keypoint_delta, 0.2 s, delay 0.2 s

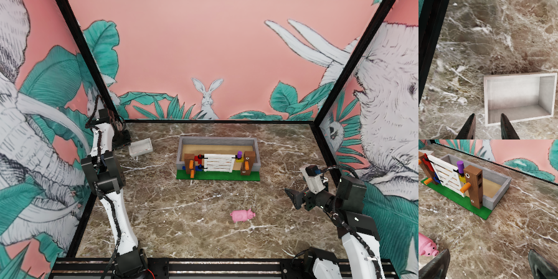R 324 685 350, -43 51 74, 86 -1 51, 91. L -410 814 632, 4 94 34, 92 -16 35, 29. Camera 884, 0 77 64, 100 -1 0

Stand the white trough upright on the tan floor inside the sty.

R500500500 L500507498494504493503501494
